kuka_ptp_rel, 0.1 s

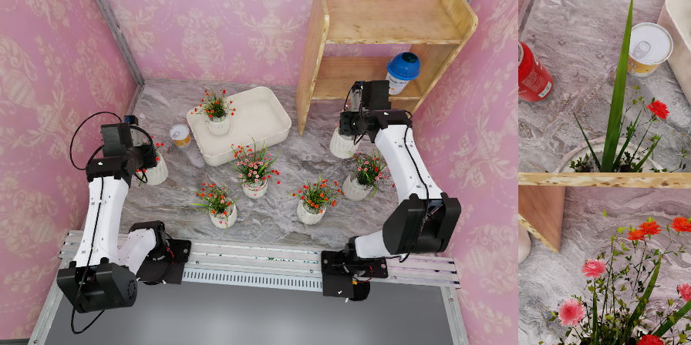R joints 6 80 75 -44 -1 0, 381 -260 230, 63 7 -77, 12 -99 0, 19. L joints 12 46 46 -46 0 0, 246 356 189, 67 13 -74, 19 -98 0, 18. Camera -193 -15 902, 49 2 -87, 7 -100 1

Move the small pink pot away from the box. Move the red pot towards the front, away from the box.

R: PTP_REL {A1 0.04, A2 -0.19, A3 -2.30, A4 2.23, A5 0.12, A6 -0.15}
R: GRIP(0.0)
L: PTP_REL {A1 -0.07, A2 -0.47, A3 -2.94, A4 2.51, A5 -0.05, A6 0.04}
L: GRIP(0.0)
